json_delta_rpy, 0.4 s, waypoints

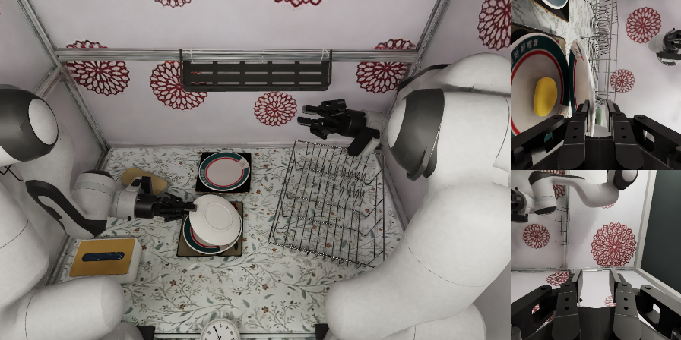R 486 -196 392, 0 98 22, -8 -22 97, 32. L 361 142 126, 1 -98 -19, 1 -19 98, 19. Camera -130 -54 903, 64 0 -77, -1 -100 0

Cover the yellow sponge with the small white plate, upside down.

{"right": {"rotation": {"roll": 0.1, "pitch": 0.0, "yaw": 0.0}}, "left": {"position": {"x": -1.2, "y": 4.4, "z": -10.2}, "rotation": {"roll": 7.8, "pitch": -0.2, "yaw": -0.8}, "grip": 0.54}}
